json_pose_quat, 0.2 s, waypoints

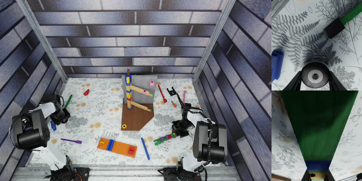R 216 -299 27, -9 25 -96, -94 -34 0, 22. L 324 443 21, 16 18 -97, 71 -71 -1, 47. Camera -122 -53 875, 64 0 -77, 0 -100 0
{"right": {"position": [0.216, -0.299, 0.027], "rotation": [0.078, -0.810, 0.571, 0.109], "gripper": 0.022}, "left": {"position": [0.324, 0.443, 0.021], "rotation": [0.051, -0.918, -0.378, -0.110], "gripper": 0.047}}

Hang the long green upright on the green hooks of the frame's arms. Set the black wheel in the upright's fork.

{"right": {"position": [0.218, -0.296, 0.064], "rotation": [0.083, -0.822, 0.556, 0.092], "gripper": 0.000}, "left": {"position": [0.319, 0.419, 0.063], "rotation": [0.045, -0.935, -0.325, -0.131], "gripper": 0.004}}
